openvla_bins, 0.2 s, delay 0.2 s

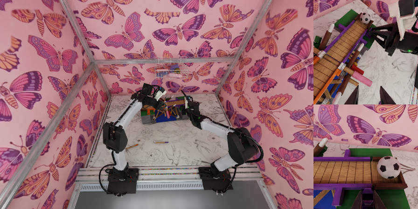R 229 7 906, -7 -43 90, 99 -15 1, 15. L 53 6 810, 77 21 60, 50 38 -78, 29. Camera 886, -1 -64 -77

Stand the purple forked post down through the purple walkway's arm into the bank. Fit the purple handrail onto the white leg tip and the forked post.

127 127 127 129 127 129 78 128 128 128 128 128 128 85
